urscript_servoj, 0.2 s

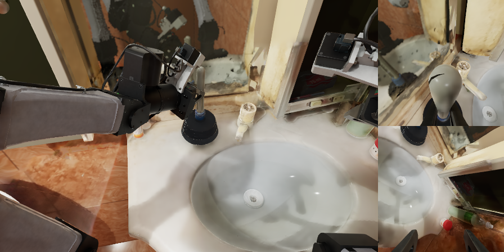R joints 0 48 82 -83 -2 -68, 177 -218 320, 64 5 -76, 72 -37 59, 58. L joints -24 82 42 16 20 8, 363 12 167, 64 -65 -41, -71 -70 0, 16. Camera -84 22 543, 67 2 -74, 2 -100 0
servoj([-0.0023, 0.8464, 1.4382, -1.4480, -0.0400, -1.1906]) # right
rq_move(95) # right
servoj([-0.4190, 1.4384, 0.7254, 0.2821, 0.3521, 0.1429]) # left
rq_move(210) # left

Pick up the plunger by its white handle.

rq_move(96) # right
servoj([-0.4074, 1.3972, 0.7552, 0.1611, 0.4262, 0.1301]) # left
rq_move(255) # left
